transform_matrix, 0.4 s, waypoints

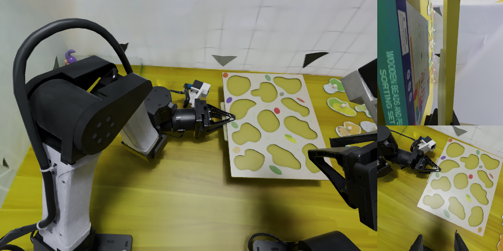R 147 -170 290, 57 26 -78, 42 -91 0, 31. L 303 -86 75, 9 -99 -5, 2 -4 100, 8. Camera 52 0 549, 44 3 -90, 4 -100 -1
right matrix: 0.705 0.418 0.573 0.147 0.323 -0.909 0.265 -0.170 0.632 -0.001 -0.775 0.290; gripper: 0.031
left matrix: 0.996 0.021 0.091 0.303 0.092 -0.044 -0.995 -0.086 -0.017 0.999 -0.046 0.075; gripper: 0.008

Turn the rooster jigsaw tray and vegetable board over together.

right matrix: 0.703 0.421 0.573 0.147 0.325 -0.907 0.269 -0.170 0.633 -0.003 -0.774 0.290
left matrix: 0.990 -0.106 0.089 0.302 0.083 -0.059 -0.995 -0.084 0.110 0.993 -0.050 0.093; gripper: 0.004
